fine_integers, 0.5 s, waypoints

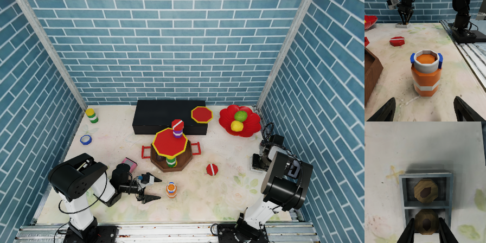R 293 -453 31, 24 -5 -97, -25 -97 -1, 29. L 174 42 53, -1 -96 -27, -100 0 1, 74. Camera -120 -52 890, 64 -2 -77, -1 -100 1
29311,-45277,3057,30692,-3998,3899,2932,17432,4199,5346,14120,-14018,10515,7353

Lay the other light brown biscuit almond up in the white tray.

29267,-45219,2029,30682,-3992,3933,2744,17415,4199,5352,14105,-14016,10508,7374
